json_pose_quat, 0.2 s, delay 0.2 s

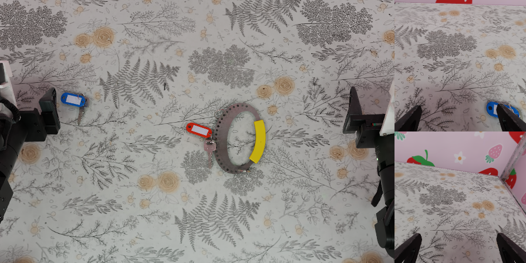R 368 -317 94, 96 -5 -28, 0 -99 16, 90. L 380 298 53, 83 0 -56, 1 -100 1, 90. Camera 158 1 753, 21 -1 -98, -1 -100 1
{"right": {"position": [0.368, -0.317, 0.094], "rotation": [0.064, 0.799, 0.045, 0.597], "gripper": 0.090}, "left": {"position": [0.380, 0.298, 0.053], "rotation": [0.003, 0.884, 0.008, 0.468], "gripper": 0.090}}

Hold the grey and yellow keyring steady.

{"right": {"position": [0.343, -0.265, 0.094], "rotation": [0.054, 0.864, -0.007, 0.500], "gripper": 0.073}, "left": {"position": [0.370, 0.279, 0.068], "rotation": [0.006, 0.910, -0.011, 0.414], "gripper": 0.070}}
